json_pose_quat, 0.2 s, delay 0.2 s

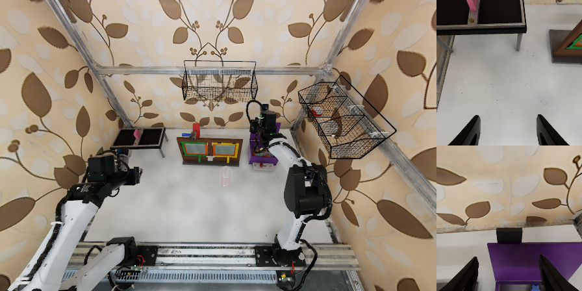R 576 -272 219, 90 -5 -43, -5 -100 0, 66. L 288 318 199, 70 0 -72, -1 -100 0, 59. Camera -55 -54 801, 63 0 -78, 0 -100 0
{"right": {"position": [0.576, -0.272, 0.219], "rotation": [0.015, 0.845, -0.021, 0.534], "gripper": 0.066}, "left": {"position": [0.288, 0.318, 0.199], "rotation": [0.001, 0.927, -0.003, 0.376], "gripper": 0.059}}

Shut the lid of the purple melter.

{"right": {"position": [0.583, -0.273, 0.230], "rotation": [0.019, 0.831, -0.029, 0.555]}, "left": {"position": [0.288, 0.317, 0.199], "rotation": [0.001, 0.927, -0.003, 0.375], "gripper": 0.060}}
